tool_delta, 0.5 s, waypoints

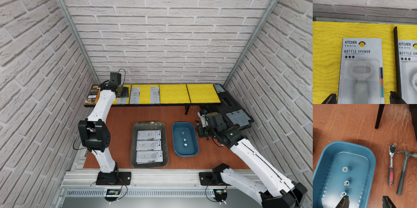R 270 689 371, -16 78 61, 96 -1 26, 42. L -236 647 614, -5 78 63, 100 1 6, 59. Camera 886, 1 78 63, 100 -1 0

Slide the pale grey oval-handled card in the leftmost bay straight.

R500500500500500500501 L494499509499503500499
